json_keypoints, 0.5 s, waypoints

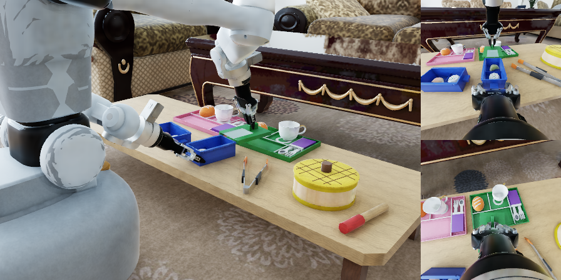R 646 -125 262, 33 -7 -94, -22 -97 -1, 12. L 426 -75 204, 80 -18 -57, -22 -97 0, 76. Camera -434 -880 733, 70 61 -37, 66 -75 1
{"right": {"points": [606.8, -116.7, 375.0, 649.7, -109.1, 262.1, 642.6, -140.2, 261.8]}, "left": {"points": [330.1, -53.5, 273.3, 415.2, -122.1, 204.3, 436.6, -28.5, 204.5]}}

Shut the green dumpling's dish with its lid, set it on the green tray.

{"right": {"points": [613.4, -117.3, 372.8, 654.6, -115.3, 259.7, 650.2, -134.8, 259.5]}, "left": {"points": [332.3, -52.4, 273.7, 422.1, -100.1, 204.3, 434.0, -46.3, 204.4]}}
